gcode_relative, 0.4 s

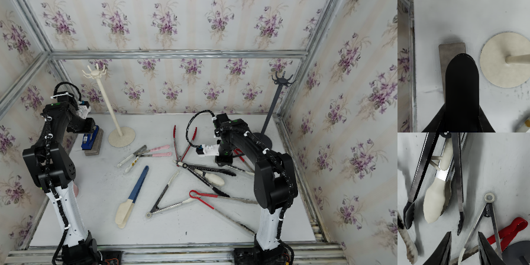R 360 -175 112, 9 9 -99, 99 -10 9, 31. L 523 435 129, 40 1 -92, 1 -100 -1, 30. Camera -136 -58 891, 65 -2 -76, -2 -100 2

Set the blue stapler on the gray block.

T1 G91 G1 X-1.4 Y-0.1 Z-0.4 A0.0 B0.3 C0.4 S30.7
T2 G91 G1 X12.3 Y9.4 Z0.9 A0.0 B-0.1 C2.1 S0.0
